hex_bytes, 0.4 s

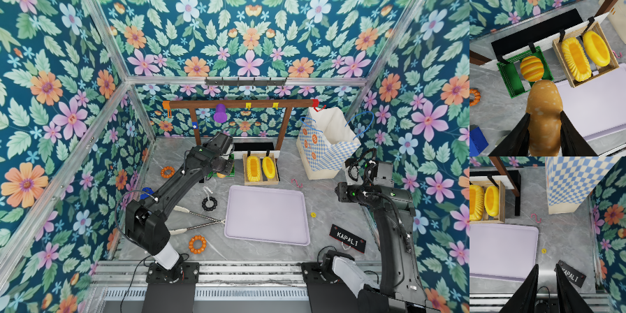R 406 644 359, 0 83 56, 100 1 0, 28. L -37 670 487, 19 85 50, 93 1 -38, 36. Camera 901, 1 78 63, 100 -1 0

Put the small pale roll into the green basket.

800800800800800800B388D56629388F989367DA1A
